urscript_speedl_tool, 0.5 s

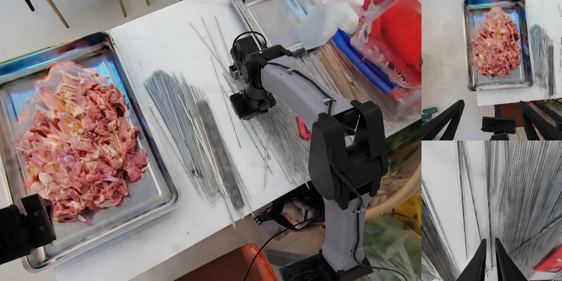R 108 726 329, -1 100 1, 92 1 40, 16. L -291 445 31, -16 89 43, 94 0 34, 92. Camera 751, 1 94 33, 100 -1 0

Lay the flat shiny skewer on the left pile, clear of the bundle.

speedl(in_tool([-0.012, -0.001, 0.039, 0.02, -0.11, 0.01]), a=5) # right
rq_move(221) # right
speedl(in_tool([0.000, 0.000, 0.000, 0.00, 0.00, 0.00]), a=5) # left
rq_move(0) # left
